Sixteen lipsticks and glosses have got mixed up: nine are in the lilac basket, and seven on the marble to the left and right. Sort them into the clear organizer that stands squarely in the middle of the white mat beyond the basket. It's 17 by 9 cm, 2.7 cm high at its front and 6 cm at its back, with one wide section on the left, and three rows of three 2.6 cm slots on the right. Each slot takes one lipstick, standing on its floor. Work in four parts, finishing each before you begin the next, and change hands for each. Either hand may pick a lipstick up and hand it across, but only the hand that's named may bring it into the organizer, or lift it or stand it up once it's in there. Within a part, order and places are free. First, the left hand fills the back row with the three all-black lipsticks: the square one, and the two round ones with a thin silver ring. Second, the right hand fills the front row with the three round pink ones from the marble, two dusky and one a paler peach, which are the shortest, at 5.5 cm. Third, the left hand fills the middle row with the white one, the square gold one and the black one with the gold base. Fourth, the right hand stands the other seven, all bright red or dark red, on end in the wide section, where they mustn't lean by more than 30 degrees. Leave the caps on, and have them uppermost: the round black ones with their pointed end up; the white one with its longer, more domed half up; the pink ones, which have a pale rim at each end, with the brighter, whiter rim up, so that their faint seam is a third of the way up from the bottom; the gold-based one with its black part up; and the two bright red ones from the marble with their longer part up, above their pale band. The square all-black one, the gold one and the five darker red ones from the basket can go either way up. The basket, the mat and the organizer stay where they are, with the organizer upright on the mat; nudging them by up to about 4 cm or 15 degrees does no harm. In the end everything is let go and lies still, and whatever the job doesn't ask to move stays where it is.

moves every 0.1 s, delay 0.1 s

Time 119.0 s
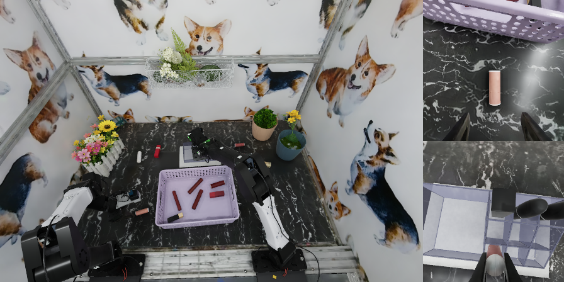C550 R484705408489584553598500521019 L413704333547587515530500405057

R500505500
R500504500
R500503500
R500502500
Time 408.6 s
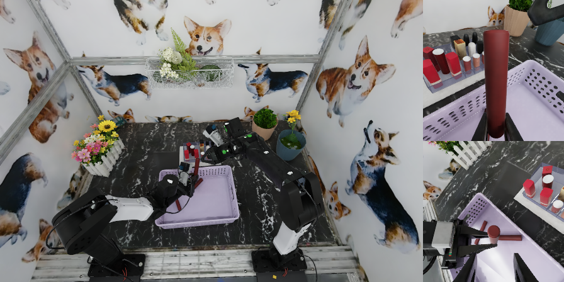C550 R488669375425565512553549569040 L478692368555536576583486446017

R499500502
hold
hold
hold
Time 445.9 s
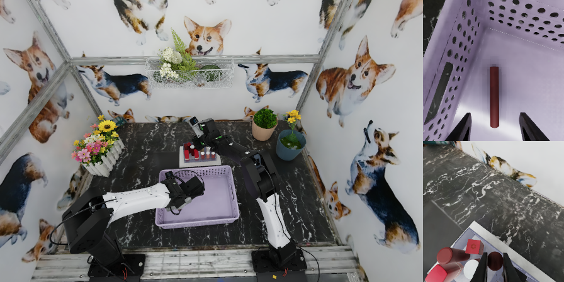C550 R474692422447561559574500567017 L457704346480587545592500540053

R501509499
R501507499
R501506499
R501506499
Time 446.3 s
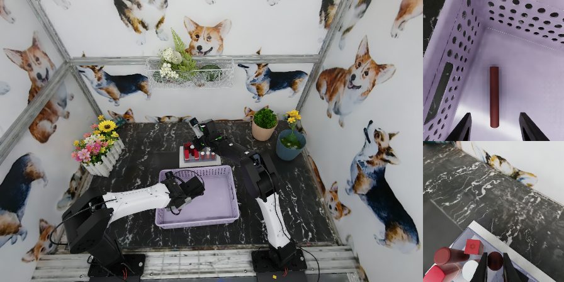C550 R474693422447561559574500567017 L457704346480587545592500540053

R501506499
R501506498
R501506498
R501504499
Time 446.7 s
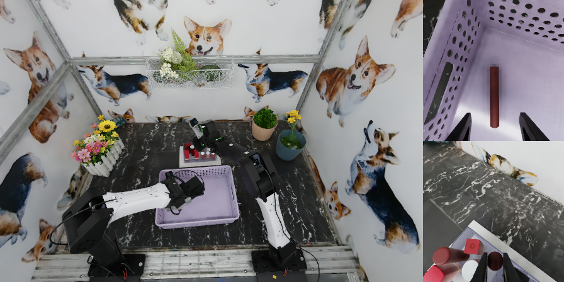C550 R474694422447561559574500567017 L457704346480587545592500540053

hold
hold
hold
R500500500500500500520 L499504502
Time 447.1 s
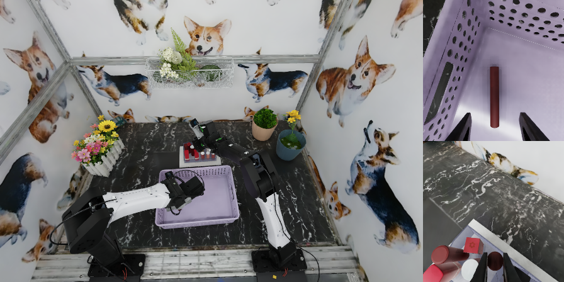C550 R474695422447561559574500567017 L457704346480587545592500540053

R500500500500500500520 L497507504500499500500
R500500500500500500515 L497513505
L497518507
L497521509
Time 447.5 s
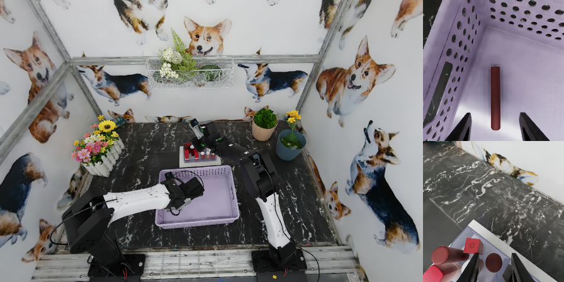C550 R474695422447561559574499567035 L456705346481587545592500540053

L498522509
L500519507
L501517506
L501515506
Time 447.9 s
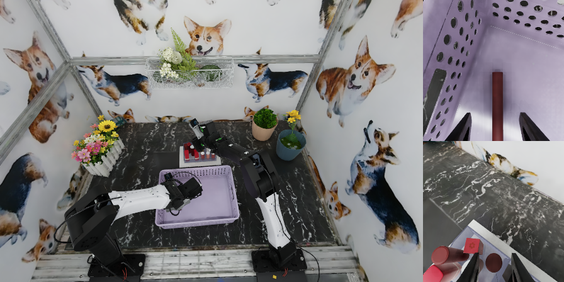C550 R474695422447561559574499567035 L455710348481587546592499540053

L500515505
L499516504
L499516503
L499516503
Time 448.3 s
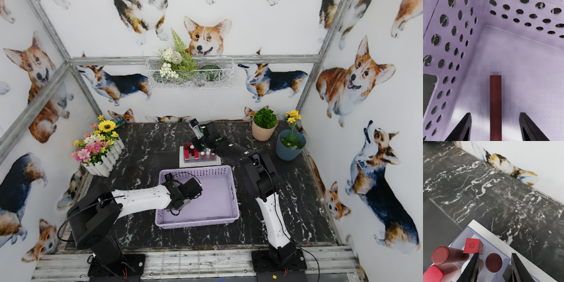C550 R474695422447561559574499567035 L455712349481587546592499540053

L499514503499500501500
L500513503
L500511502
L499510502
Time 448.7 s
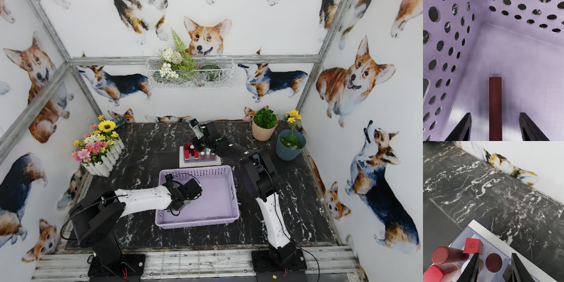C550 R474695422447561559574499567035 L455714349481586547592498540053

L498509501
L498508501
L498508500
L498508500
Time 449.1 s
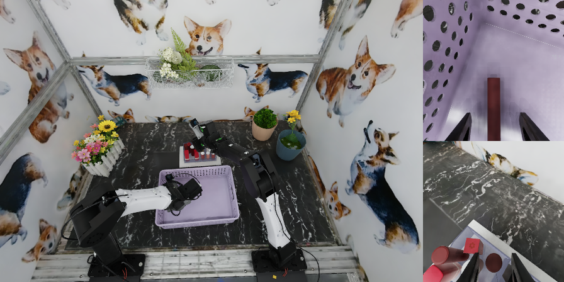C550 R474695422447561559574499567035 L455715350482586547592498540053

L498507500
L499504500
hold
hold
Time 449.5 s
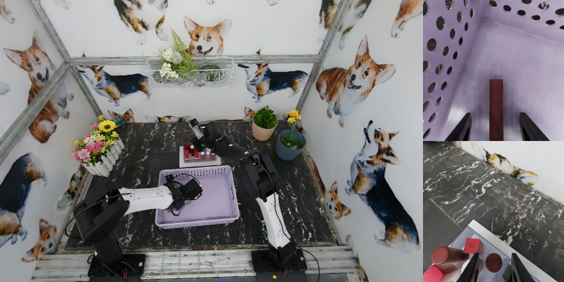C550 R474695422447561559574499567035 L454716350480587546592500540053

hold
L500501500500500500460
L500501500500500500460
L500501499500500500474
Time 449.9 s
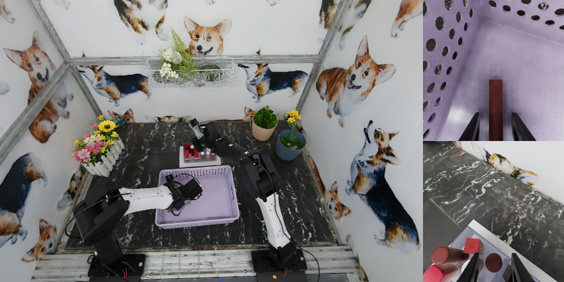C550 R474695422447561559574499567035 L454716350480587546592500540025

L500500499499500500493
L500500499499500500493
L500500499500500500494
hold
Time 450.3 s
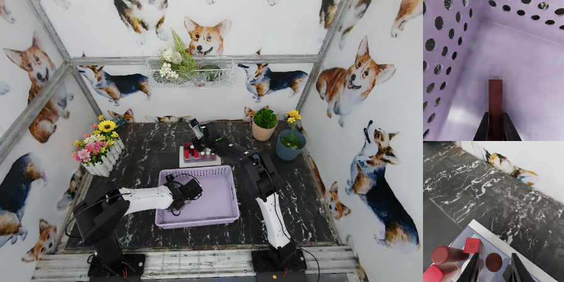C550 R474695422447561559574500567035 L454716350480587546592500540015

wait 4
R501499500 L500497499
R502497501 L501494498
R502494501 L502485495
R502490501 L503477493
R502482502 L506468496506503500490
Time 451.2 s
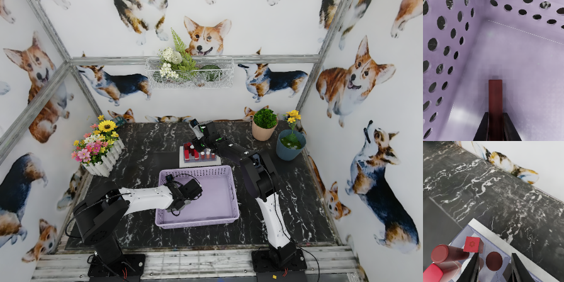C550 R474695421447562558574500567035 L454716349479587545592502540015

R501474503 L514461502514506497490
R502465499500499502500 L517458509521509496490
R502458496499498503500 L516460514524510497490
R505452487496494505500 L515463518526511498490
